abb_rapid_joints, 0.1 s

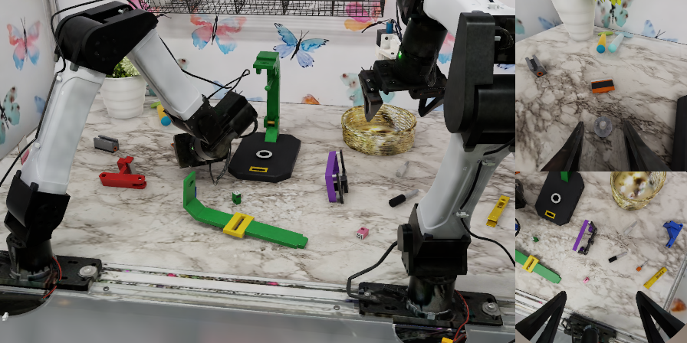R joints 8 68 70 -70 -3 -10, 247 -252 213, 37 14 -92, 35 -94 -1, 93. L joints -40 119 61 -1 -56 -54, 409 147 33, 75 45 -48, 50 -86 -1, 48. Camera -722 -154 617, 87 12 -48, 14 -99 0
T_ROB_R: MoveAbsJ [8.2,68.0,70.1,-69.6,-3.4,-9.7], vmax, fine, tool0;
T_ROB_R: g_MoveTo 92.8;
T_ROB_L: MoveAbsJ [-40.3,119.0,61.2,-1.4,-55.8,-53.8], vmax, fine, tool0;
T_ROB_L: g_MoveTo 47.8;

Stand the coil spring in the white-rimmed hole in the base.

T_ROB_L: MoveAbsJ [-39.7,119.8,61.1,0.3,-54.0,-52.6], vmax, fine, tool0;
T_ROB_L: g_MoveTo 47.5;
